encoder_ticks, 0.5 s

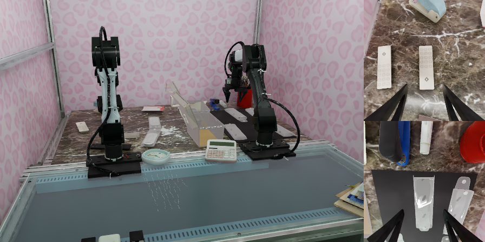R joints -7 133 121 -70 -1 -9, 485 -356 82, 14 1 -99, 5 -100 0, 74. L joints 1 91 52 -16 -3 -5, 391 316 83, 56 6 -82, 11 -99 0, 65. Camera -1050 275 520, 92 -20 -32, -21 -98 0
1969,3566,3426,1257,2038,1942,74,2056,3087,2643,1862,2011,1995,65

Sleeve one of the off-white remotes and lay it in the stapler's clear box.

1977,3590,3329,1385,2037,1942,74,2042,3217,2623,2011,1995,1966,66
